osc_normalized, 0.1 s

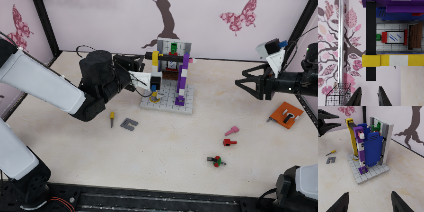R 316 -230 192, 52 80 -31, 84 -55 0, 59. L 361 83 204, 90 -44 -1, -1 0 -100, 26. Camera -193 5 543, 72 2 -69, 5 -100 3

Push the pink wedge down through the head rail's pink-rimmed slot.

[0.000, 0.000, 0.000, 0.000, 0.000, 0.000, -0.28, 0.000, 0.000, 0.000, 0.000, 0.000, 0.000, 0.44]
